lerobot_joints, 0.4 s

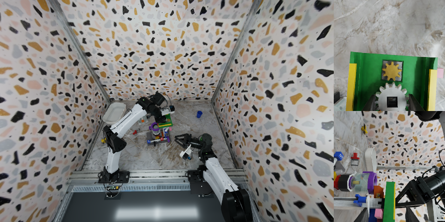R joints 9 42 13 24 -65 -94, 181 -124 221, 28 96 -3, 1 3 100, 45. L joints -42 120 131 -78 12 29, 323 -39 244, 16 -42 -89, -96 -28 -3, 40. Camera -138 -48 898, 64 -2 -77, -1 -100 1
{"right_j1.pos": 8.9, "right_j2.pos": 41.5, "right_j3.pos": 12.5, "right_j4.pos": 24.2, "right_j5.pos": -65.0, "right_j6.pos": -93.5, "right_grip.pos": 48, "left_j1.pos": -42.3, "left_j2.pos": 120.2, "left_j3.pos": 131.1, "left_j4.pos": -78.0, "left_j5.pos": 11.6, "left_j6.pos": 28.8, "left_grip.pos": 42}

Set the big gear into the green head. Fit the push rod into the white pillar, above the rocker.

{"right_j1.pos": 8.9, "right_j2.pos": 41.5, "right_j3.pos": 12.5, "right_j4.pos": 24.2, "right_j5.pos": -65.0, "right_j6.pos": -93.5, "right_grip.pos": 49, "left_j1.pos": -42.3, "left_j2.pos": 121.1, "left_j3.pos": 131.6, "left_j4.pos": -78.2, "left_j5.pos": 11.6, "left_j6.pos": 28.8, "left_grip.pos": 0}
